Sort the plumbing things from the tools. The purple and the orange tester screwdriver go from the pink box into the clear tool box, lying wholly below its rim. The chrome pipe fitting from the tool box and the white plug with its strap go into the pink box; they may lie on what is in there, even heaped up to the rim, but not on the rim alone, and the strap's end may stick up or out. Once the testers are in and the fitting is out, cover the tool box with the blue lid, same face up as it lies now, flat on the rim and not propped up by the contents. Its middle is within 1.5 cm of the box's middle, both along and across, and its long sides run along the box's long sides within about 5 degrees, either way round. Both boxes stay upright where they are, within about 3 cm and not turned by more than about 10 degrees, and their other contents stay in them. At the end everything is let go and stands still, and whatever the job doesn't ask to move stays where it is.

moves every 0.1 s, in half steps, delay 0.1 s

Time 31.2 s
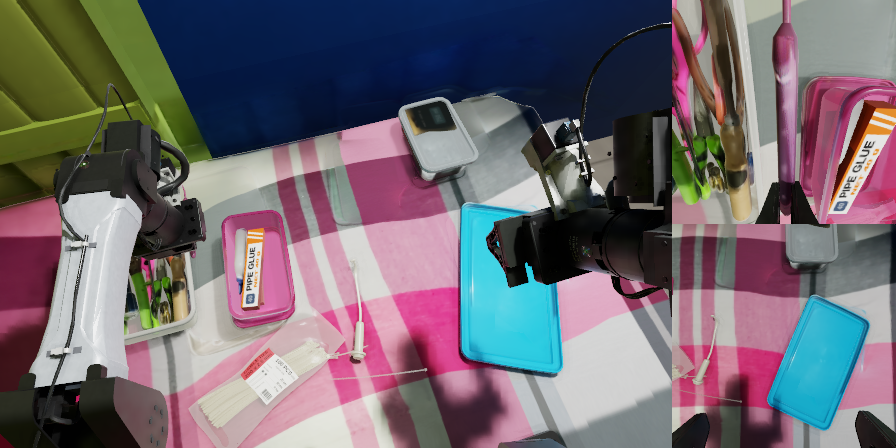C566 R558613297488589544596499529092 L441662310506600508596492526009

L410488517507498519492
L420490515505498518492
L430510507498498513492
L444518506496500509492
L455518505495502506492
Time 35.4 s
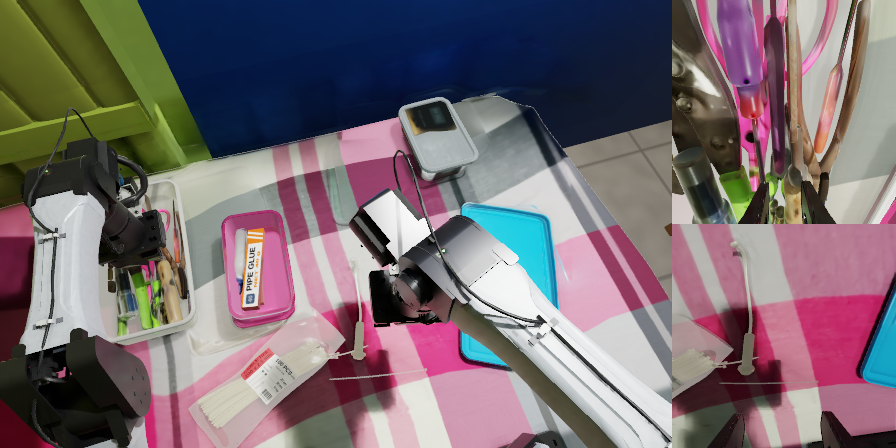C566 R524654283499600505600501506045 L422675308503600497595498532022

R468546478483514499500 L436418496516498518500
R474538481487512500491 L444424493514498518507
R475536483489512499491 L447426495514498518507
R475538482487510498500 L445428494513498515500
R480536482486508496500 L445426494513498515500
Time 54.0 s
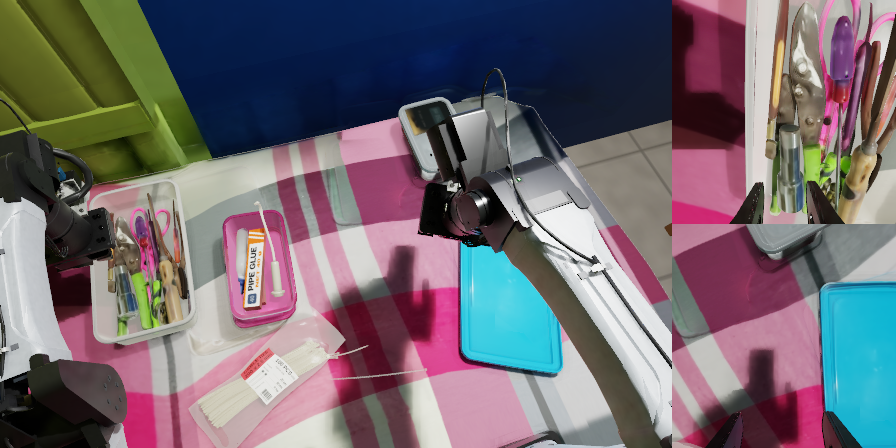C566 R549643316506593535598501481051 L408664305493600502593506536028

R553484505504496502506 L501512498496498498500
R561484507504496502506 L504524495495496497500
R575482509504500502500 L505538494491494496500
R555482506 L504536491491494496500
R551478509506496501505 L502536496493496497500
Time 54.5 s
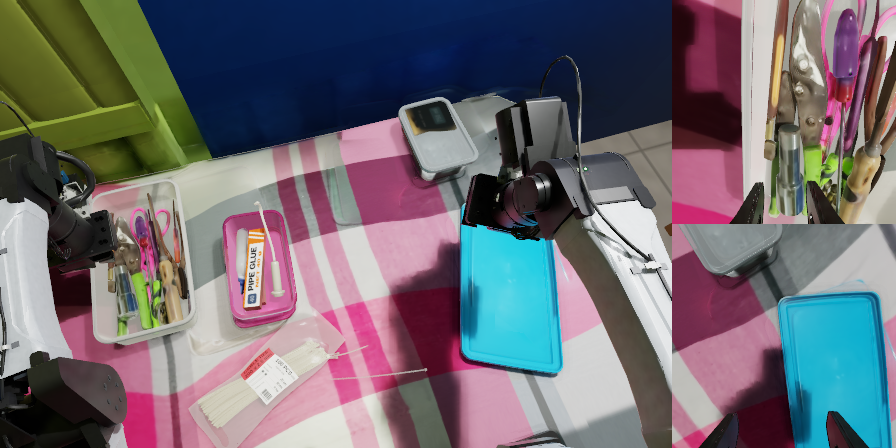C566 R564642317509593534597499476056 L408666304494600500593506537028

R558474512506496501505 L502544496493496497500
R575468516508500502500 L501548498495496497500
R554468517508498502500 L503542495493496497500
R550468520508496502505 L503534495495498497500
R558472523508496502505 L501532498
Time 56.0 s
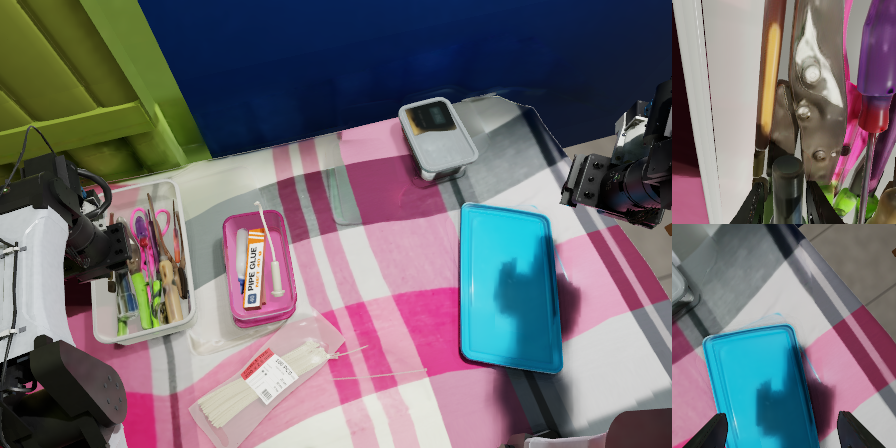C566 R596637321514592536595499468069 L408678304495600497593506537028

R516486517506496501500 L501516498
R516486517 L501516498
R513488515504496502500 L501514498
R507488514504496502500 L501514498
R500490513505496503500 L501514498
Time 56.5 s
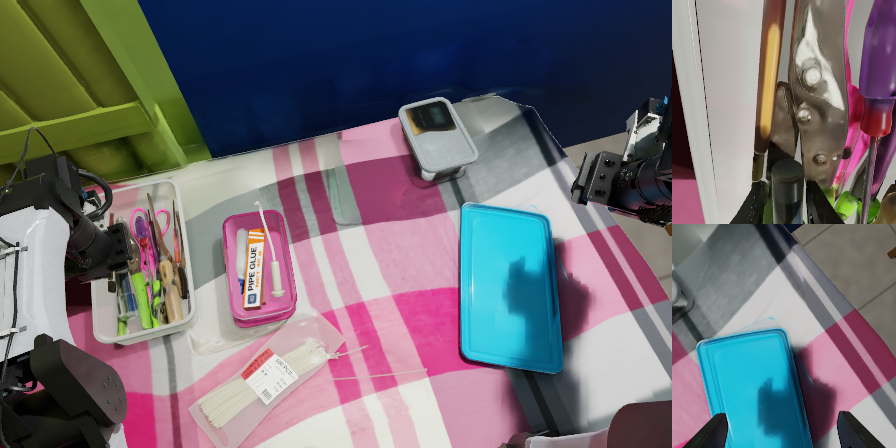C566 R599636321514592536595498468069 L408679304495600497593506537028

R500488513505496503500 L502514496
R500490513505496503500 L502512496
R500488513505496503500 L502510496
R499492511 L501508498
R498494508 L501508498
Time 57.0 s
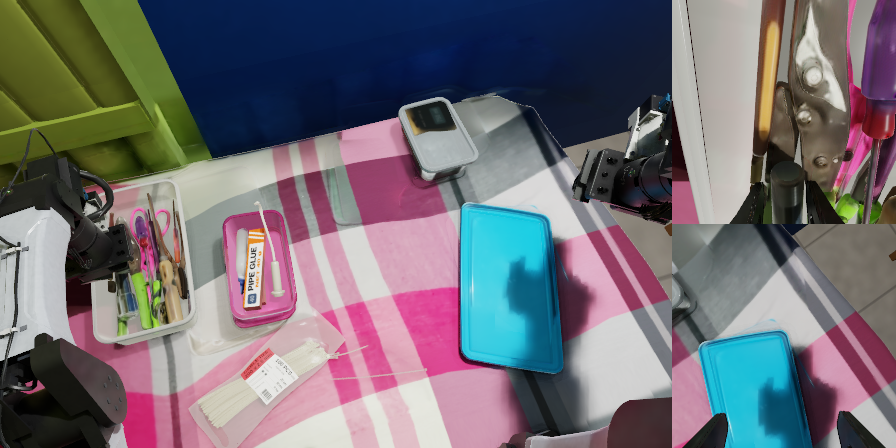C566 R599635323513592538595500469069 L408679304496600496592505538028

R498498504 L501506498
L501506498
L500506500
L500504500
L500506500
L500504500
L500504500
L500504500
L500504500
L500504500
L500504500
L500504500
L500504500
L500504500
hold
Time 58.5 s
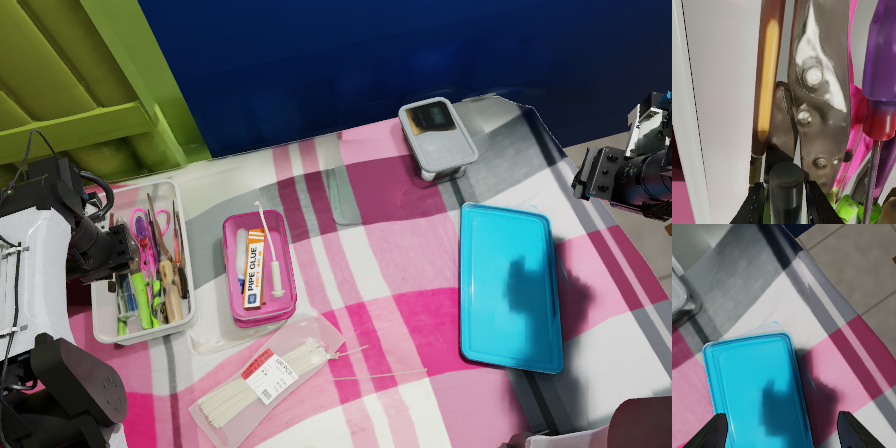C566 R598635323512592538595500469069 L409680304496600496592505538028

hold
hold
hold
hold
L497498501500500500472
L497498501500500500472
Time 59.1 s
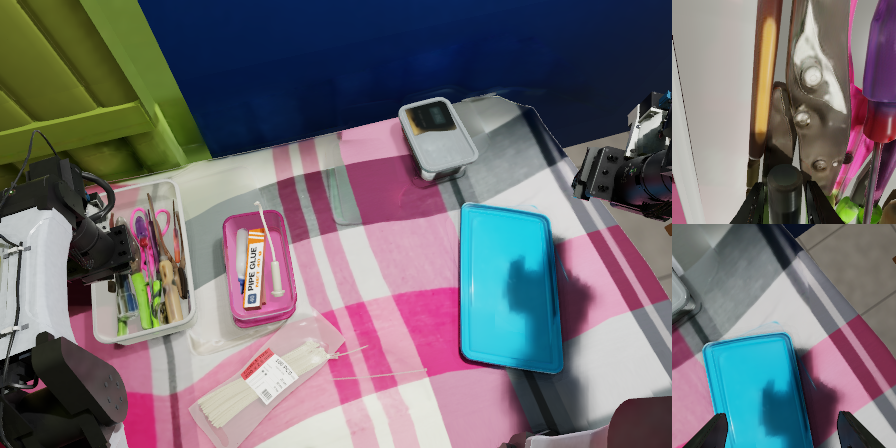C566 R598635323512592538595500469069 L408680304496600496592505538021

L499498502500500500480
L501498503500500500480
L502498501500500500480
hold
hold
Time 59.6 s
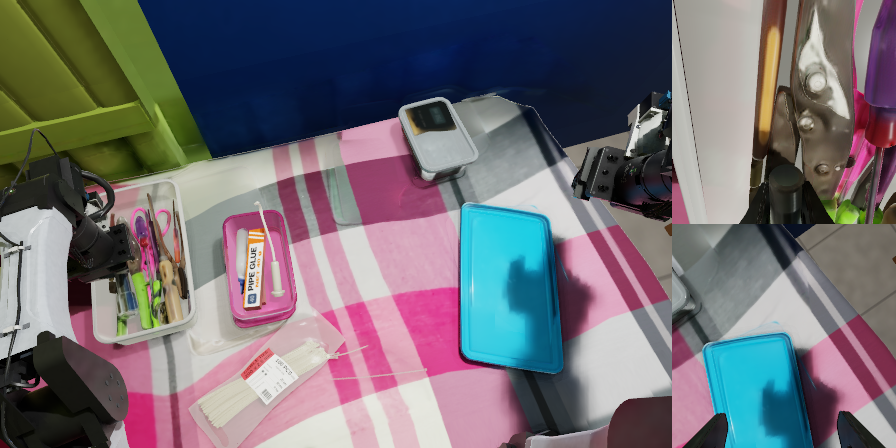C566 R599635323512592538595500469070 L408680305496600496592505538021

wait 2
L498466504508500502490
L497436507515500505490
L500400509521504508490
L502364510525506508490
L527352513527512504490
L548358521530516503490
L573394519526518501490
L595424519521518499490
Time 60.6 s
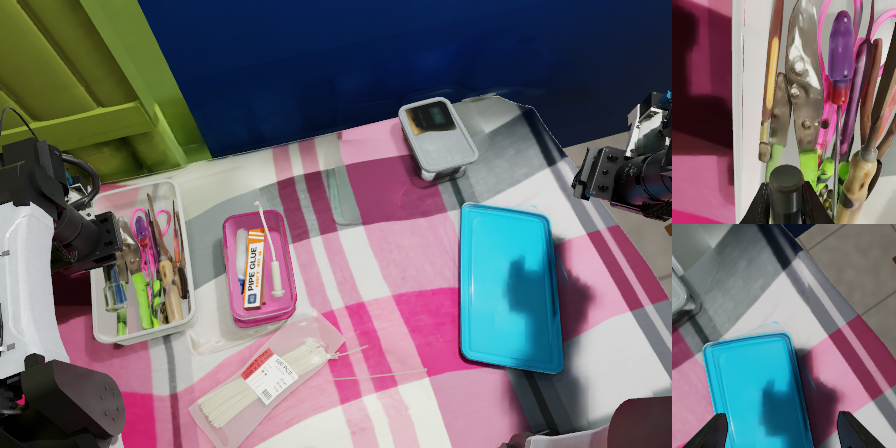C566 R599635323512592538595500469070 L412663306493600505593505535021

L604450510515518496490
L600464508513514495490
L598466504513510495490
L598462504514510493490
L570458502513506495490
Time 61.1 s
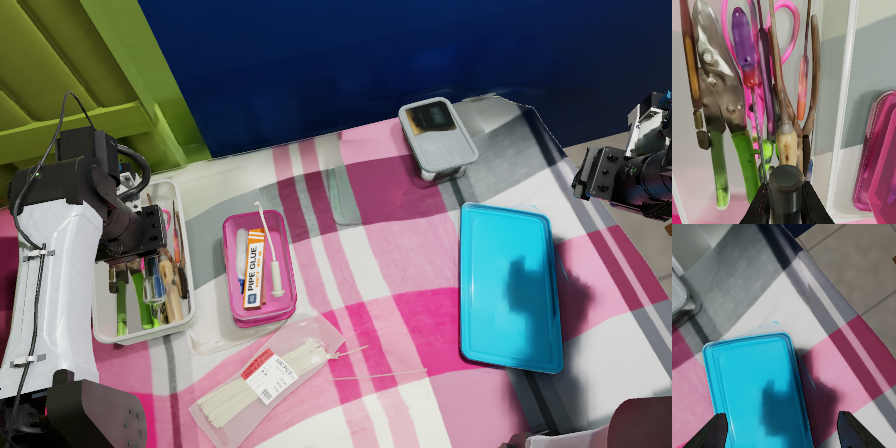C566 R599635323512592538595500469070 L432662308495599509597502525021

L569458504513506495490
L575462505515506496490
L589464505516508494490
L572462501513508495490
L572460501513506495490
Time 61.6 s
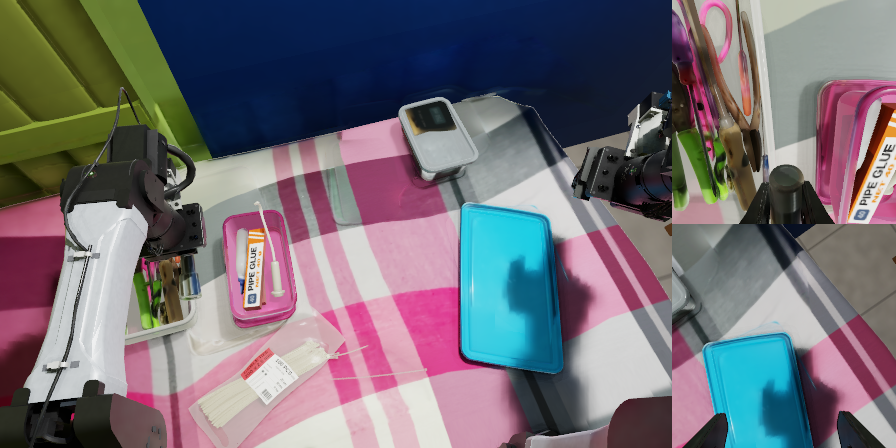C566 R599635323512592538595500469070 L447661309497599512598500519021

L577462501514506493490
L586462501514508493490
L571462500512506494490
L571464500512506493490
L574464502514506493490
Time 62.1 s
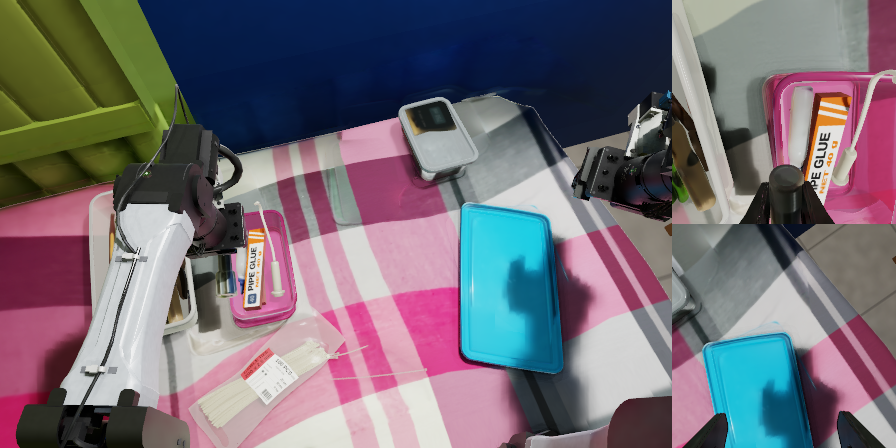C566 R599635323512592538595500469070 L460660310499599515599499514021

L582464504514508493490
L589482500514510493490
L577496501514508493490
L549496495510504494490
L524502491507502494490
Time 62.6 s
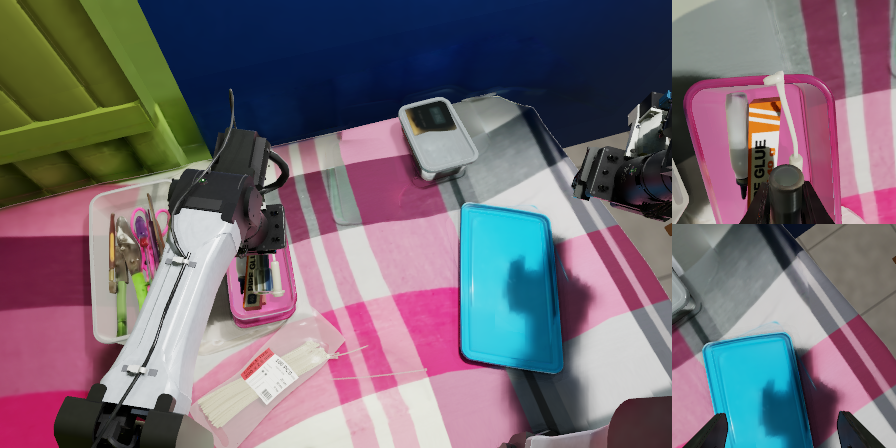C566 R599635323512592538595500469070 L474664312502598519600497508021

L512504494509500495490
L510506494506500496490
L509500491506500496490
L511488496509502495490
L510490494506502496490
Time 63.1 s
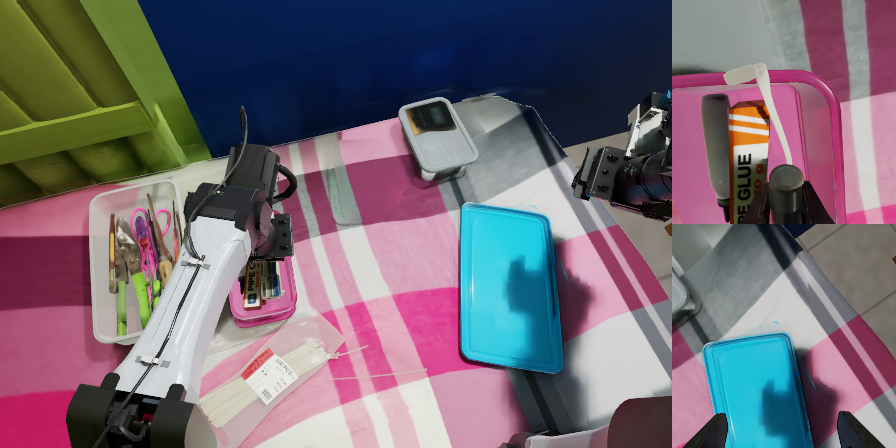C566 R599635323512592538595500469070 L475671311502598519599497509021

L511486496509502495490
L511486496509502495490
L510488494506502496490
L511486496506502496490
L511488496506502496490
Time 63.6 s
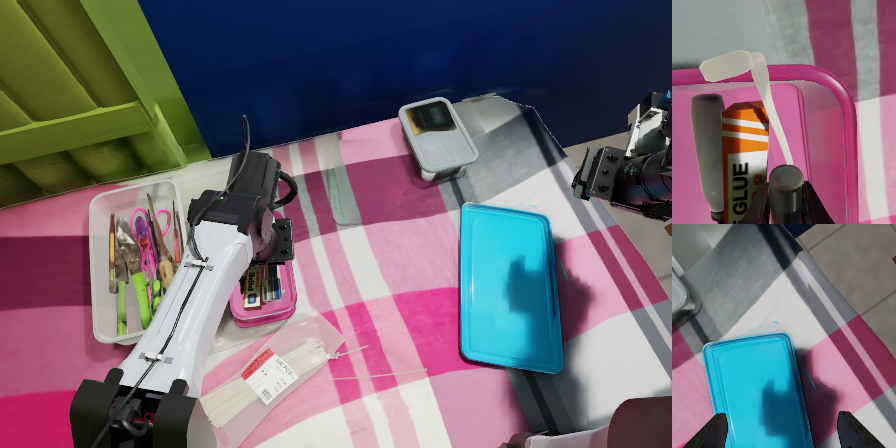C566 R599635323512592538595500469070 L475673311502598519599496510021

L511488496506502496490
L511488496506502496490
L511488496506502496490
L511488496506504496490
L511488496506504496490
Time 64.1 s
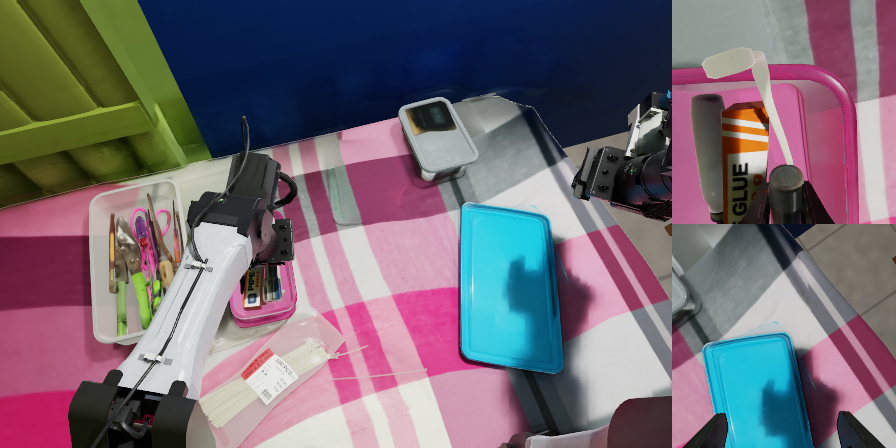C566 R599635323512592538595500469070 L475673311502598520599496510021

L511488496504504495490
L509488495
L509488495
L508486497
L504486500
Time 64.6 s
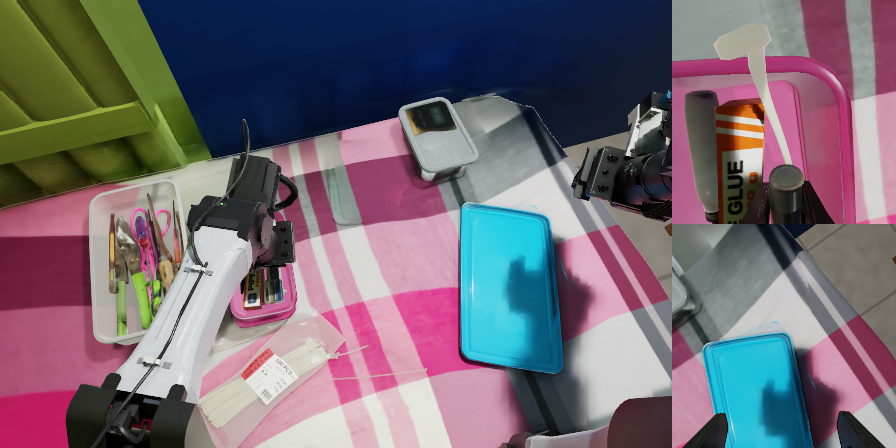C566 R599635323512592538595500469070 L476673311504598521599494509021

L499488502
L496490503
L496496503
L497498501
L497498501
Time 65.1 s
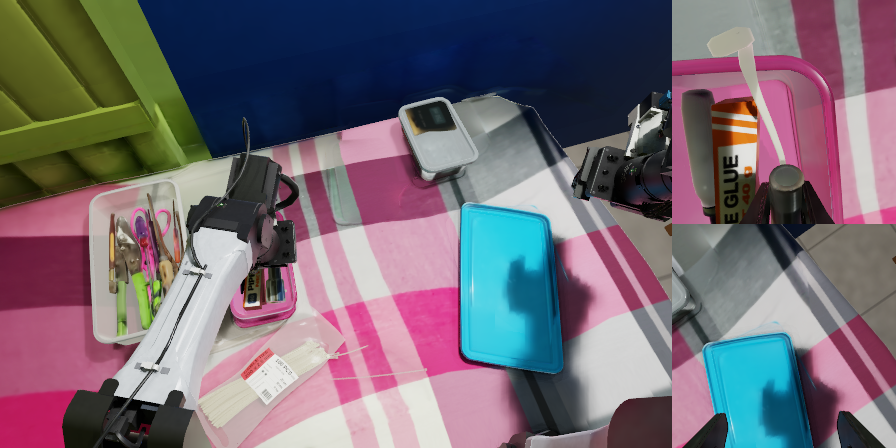C566 R599635323512592538595500469070 L476672311505598522599494508021

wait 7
L497498501501498503514
L497498501501498503508
L497498501502498501506
hold
L500506500
L500508500
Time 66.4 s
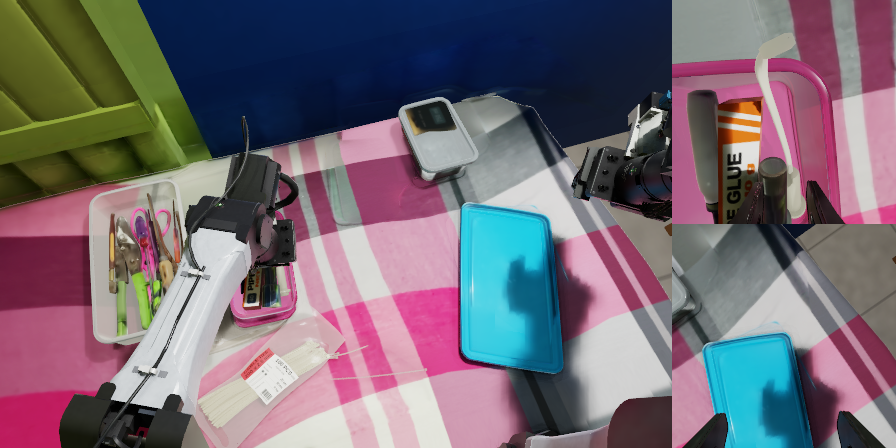C566 R599635323512592538595500469070 L476670311505597523599493508029

L500508500
L500476500504500500500
L499446502512500499500
L514422502516502494500
L528412502515506492500
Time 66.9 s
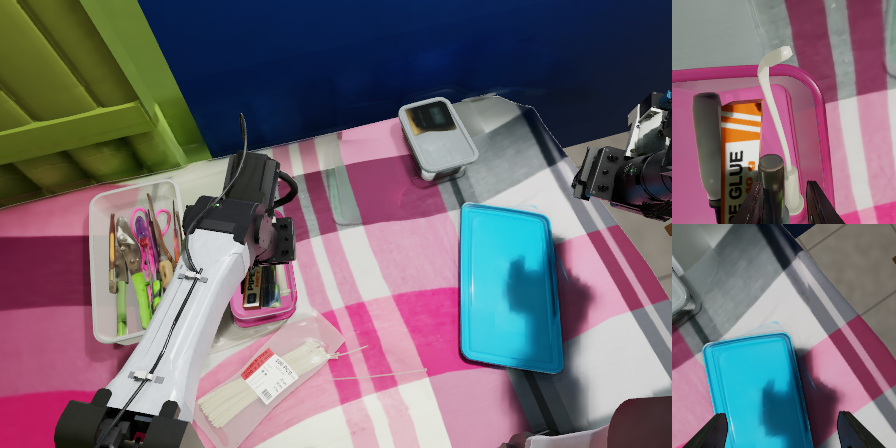C566 R599635323512592538595500469070 L477665312505596528599492508029

L557442501510510489500
L582470504504512486500
L600490499501514485500
L572496501499508488500
L570506502496506489500
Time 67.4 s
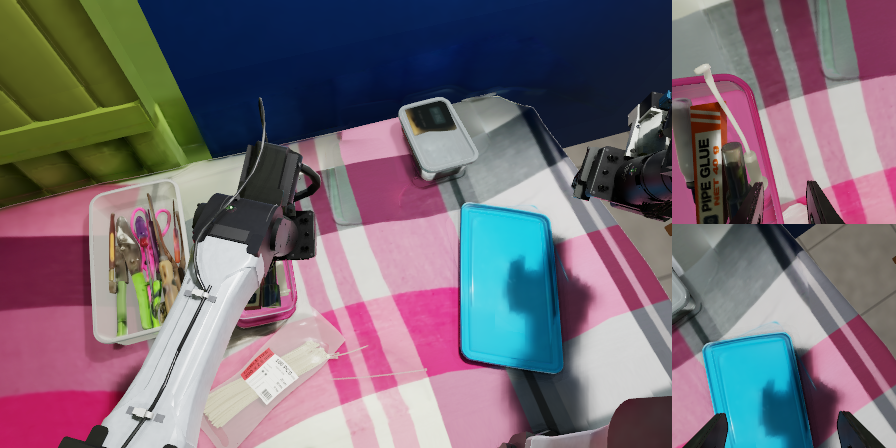C566 R599635323512592538595500469070 L489657311512594532599487499029

L576512503495508487500
L591520504493510486500
L572528501492508489500
L574532502492508489495
L580528505492508489495
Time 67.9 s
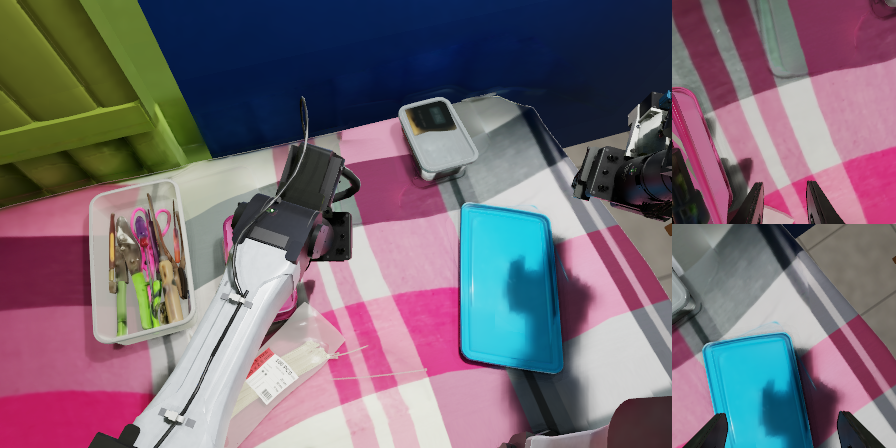C566 R599635323512592538595500469070 L502656310519593531598482494026

L595526505493510488500
L574526502492508489500
L574528498490508489500
L580528500492508489500
L590530501490510489500
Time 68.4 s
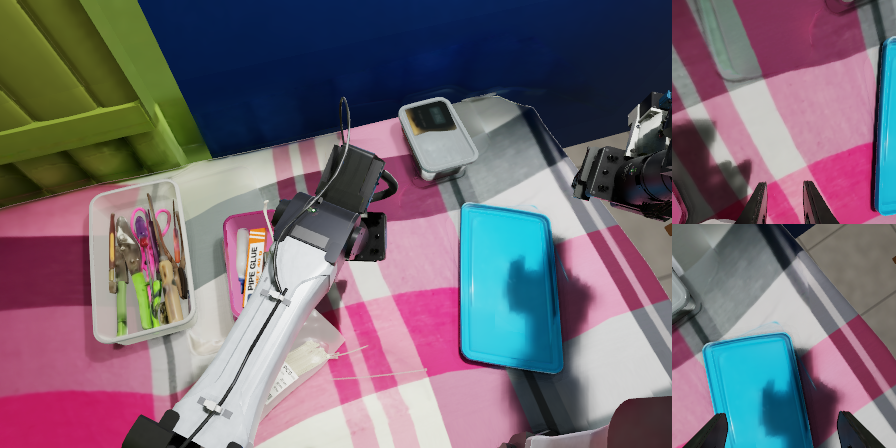C566 R599635323512592538595500469070 L516656311527591531596476489024

L573532495491510491500
L573534495489508490500
L579532498490508489500
L587532499490510489500
L572536492488510492500
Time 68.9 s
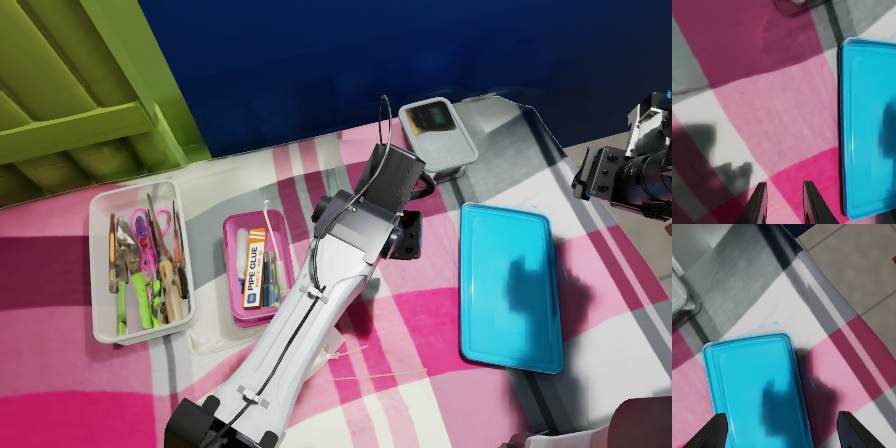C566 R599635323512592538595500469070 L531656311534589529594470483024

L562534492490508493500
L553532496492506494500
L550530497492506494500
L549534495491506496500
L541536493488506497500
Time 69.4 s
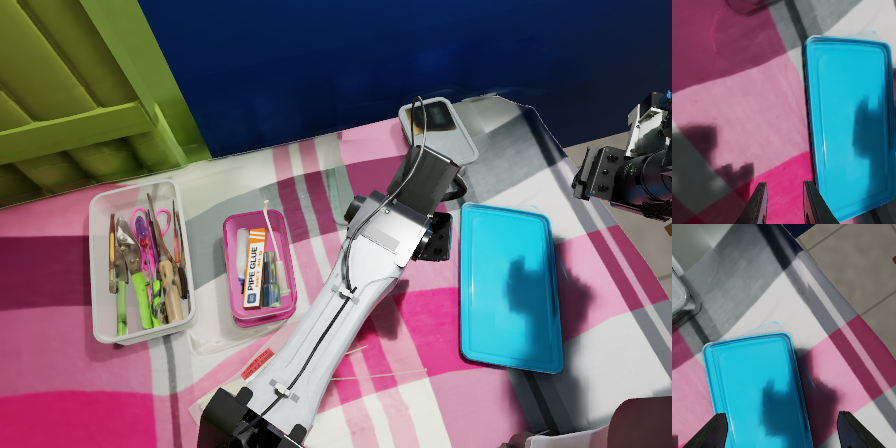C566 R599635323512592538595500469070 L541656311539588527591466479024

L536536495490504498500
L531534495490504498500
L529534494492504498500
L531534495492504498500
L531536495490506498500
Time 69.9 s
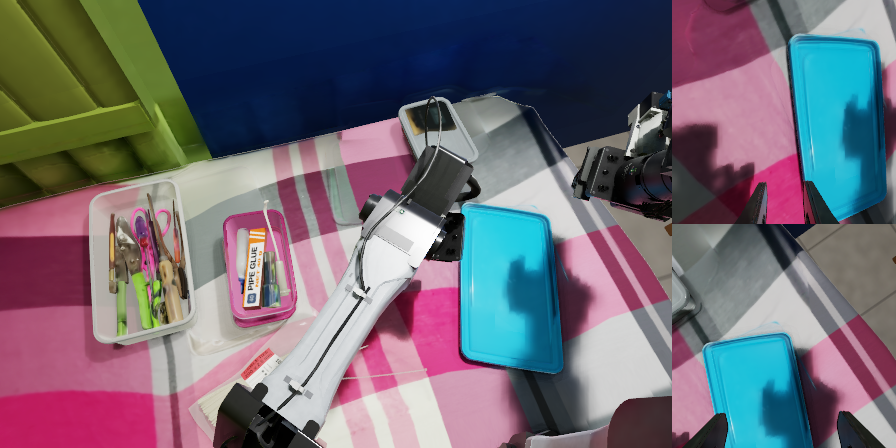C566 R599635323512592538595500469070 L545656311541587526591464478024

L525536494489504499500
L518538495491504500500
L513536495491502500500
L512534494491502500500
L512534494491502500500
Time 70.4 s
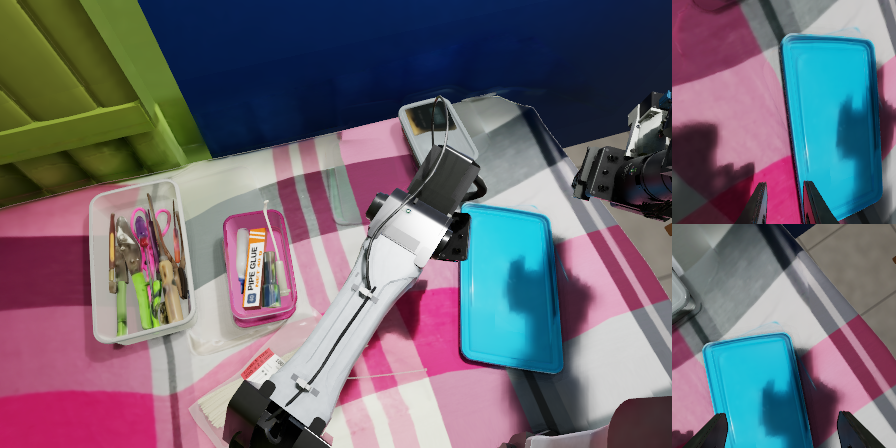C566 R599635323512592538595500469070 L546657311542587525590463477024

L512534494491502500500
L510532494493502501500
L507520494
L504506497
hold
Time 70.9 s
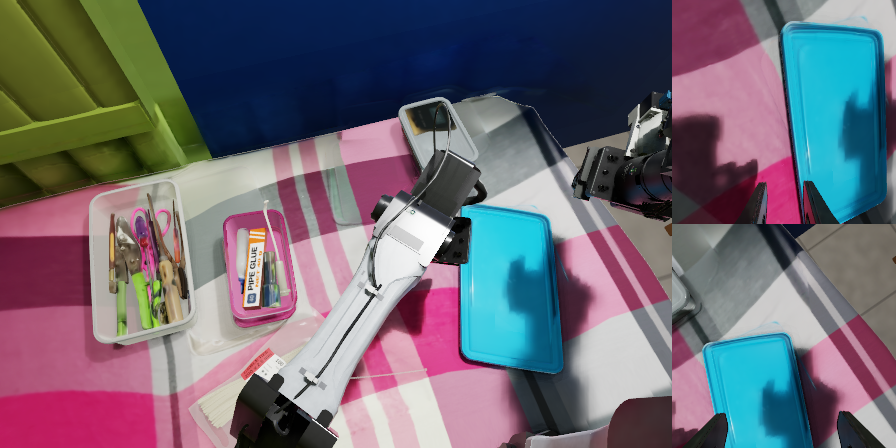C566 R599635323512592538595500469070 L548661310542588522590463478024

hold
hold
L510518478492500503500
L522532453484500506500
L525538448481500507500
L528552436476500509500
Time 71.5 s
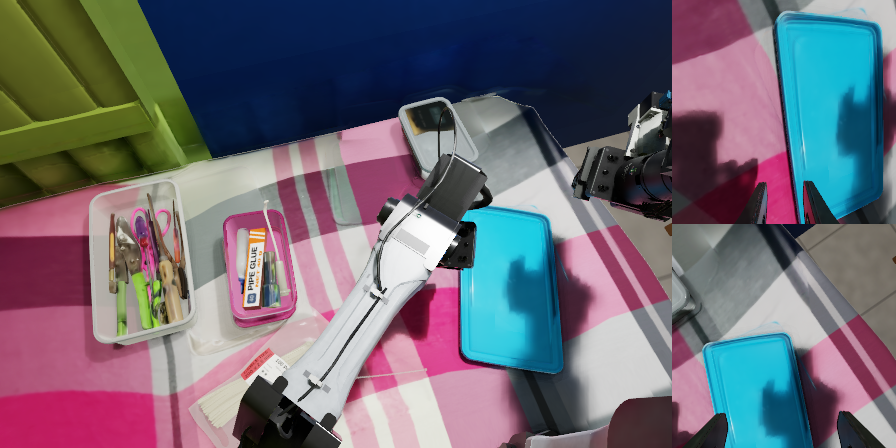C566 R599635323512592538595500469070 L550662307542589519590463478024

L523560433473498509500
L516556443475498510500
L518558440473498509500
L520554443476498509500
L518540453480498506500
